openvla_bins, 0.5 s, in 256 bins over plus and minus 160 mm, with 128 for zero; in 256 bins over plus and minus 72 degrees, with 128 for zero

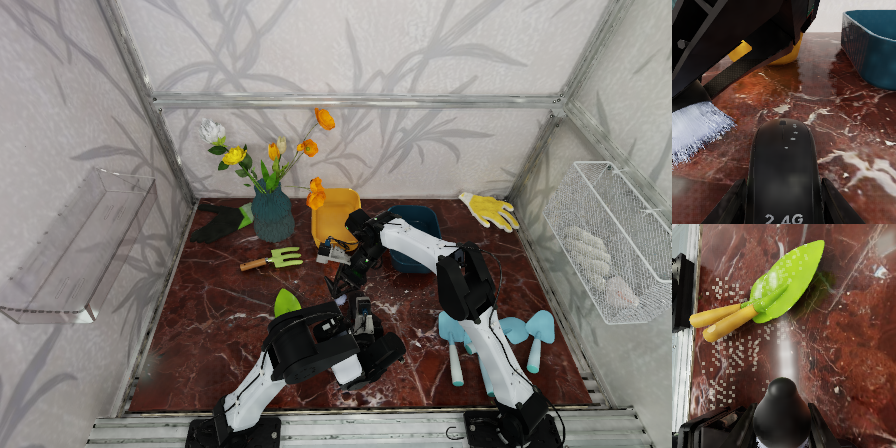R 2 179 940, -61 75 26, 4 -30 95, 35. L 63 246 953, -6 -51 86, 100 -4 5, 51. Camera 900, 1 -66 -75

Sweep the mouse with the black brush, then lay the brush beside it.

142 136 149 134 137 122 0 128 128 128 128 128 128 29
